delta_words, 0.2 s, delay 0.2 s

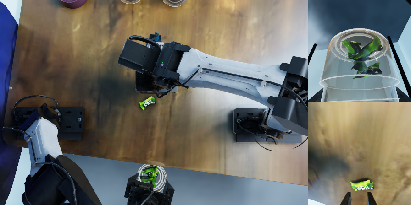R -22 806 89, -22 97 -13, 98 22 -2, 21. L -19 881 -175, 9 90 43, -97 -2 25, 81. Camera 864, -1 100 6, 100 1 0

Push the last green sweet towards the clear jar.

R left 1 down 34 near 1 tipnear 2 tipright 5 close 1 L left 1 up 1 away 2 tipaway 1 close 11
